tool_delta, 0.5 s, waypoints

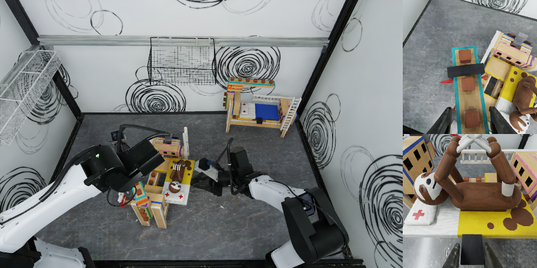R -5 765 408, -89 44 13, 15 1 99, 24. L -209 611 368, -21 76 61, 94 -1 33, 44. Camera 897, 1 77 64, 100 -1 0

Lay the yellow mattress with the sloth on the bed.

R523505531498501500476 L500500500500500500501
